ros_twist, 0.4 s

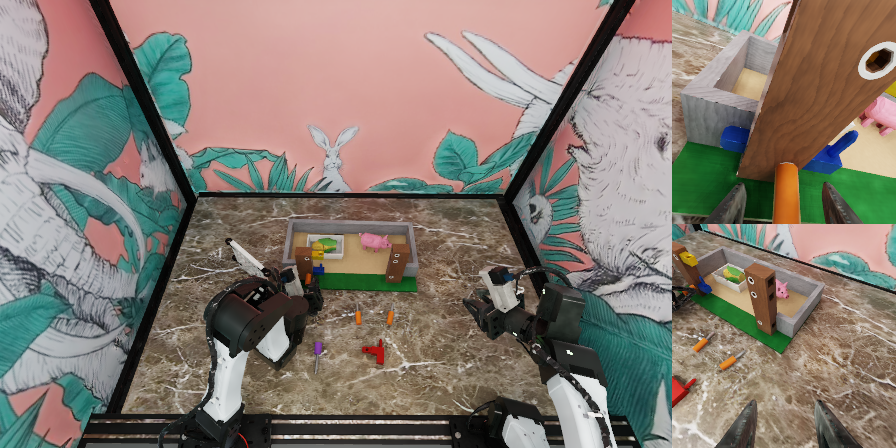R 245 -258 192, 73 45 -51, 52 -85 0, 42. L 372 141 38, 96 -14 -26, -3 -92 39, 54. Camera -106 61 884, 64 0 -77, 1 -100 1

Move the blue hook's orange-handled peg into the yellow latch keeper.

right_twist: {linear: {x: 0.000, y: 0.000, z: 0.000}, angular: {x: 0.00, y: 0.00, z: 0.00}}
right_gripper: {position: 0.043}
left_twist: {linear: {x: 0.001, y: -0.001, z: 0.000}, angular: {x: 0.00, y: 0.00, z: 0.00}}
left_gripper: {position: 0.055}
